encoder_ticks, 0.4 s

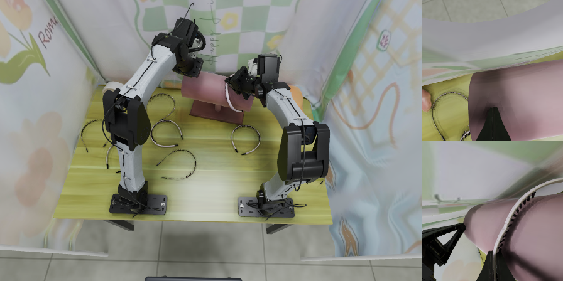R joints 7 89 65 -13 -36 52, 415 -83 213, 57 66 -49, -15 -51 -85, 5. L joints -21 113 113 -59 -1 -1, 457 51 214, 47 -17 -87, -35 -94 0, 0. Camera -185 -21 885, 46 0 -89, 2 -100 2
2123,3063,2782,1897,1637,2645,5,1804,3339,3329,1373,2041,2040,0

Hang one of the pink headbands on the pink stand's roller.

2128,3085,2814,1888,1670,2652,15,1801,3361,3309,1359,2044,2044,0
